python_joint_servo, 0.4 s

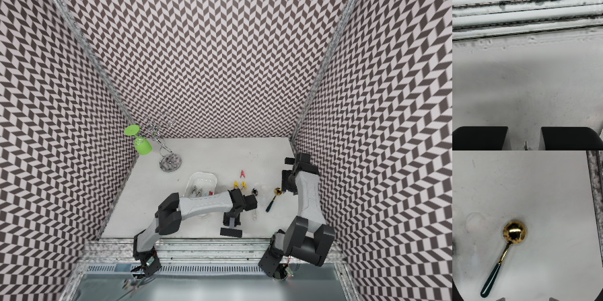R joints -68 77 66 -62 -1 -9, 229 -386 136, 29 -8 -95, -18 -98 3, 48. L joints -19 130 111 -77 -3 113, 177 -96 50, 2 11 -99, 10 99 11, 3. Camera -113 -88 881, 64 2 -77, 0 -100 -2
right.servo_j([-1.190, 1.344, 1.149, -1.075, -0.023, -0.155])
right.gripper.move(0.048)
left.servo_j([-0.326, 2.270, 1.936, -1.336, -0.057, 1.966])
left.gripper.move(0.003)

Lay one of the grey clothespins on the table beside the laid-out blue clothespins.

left.servo_j([-0.340, 2.303, 1.877, -1.287, -0.055, 2.054])
left.gripper.move(0.000)
